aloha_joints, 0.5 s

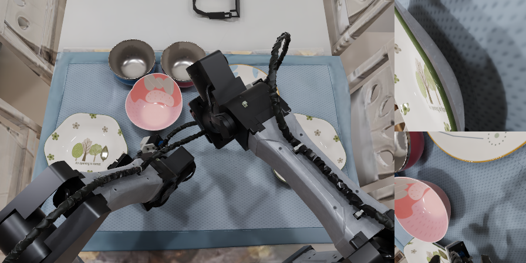R joints 33 87 76 -54 2 87, 304 -40 178, 37 19 -91, -73 -54 -41, 31. L joints -44 99 42 -43 -49 -13, 242 171 28, 45 62 -65, -38 -52 -76, 4. Camera -1 0 850, 38 -3 -92, -1 -100 3
[-0.769, 1.729, 0.735, -0.747, -0.852, -0.221, 0.05, 0.583, 1.514, 1.325, -0.950, 0.043, 1.514, 0.33]

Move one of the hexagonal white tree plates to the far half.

[-0.695, 1.358, 0.636, -0.560, -0.812, 0.328, 0.00, 0.583, 1.514, 1.325, -0.950, 0.043, 1.514, 0.32]
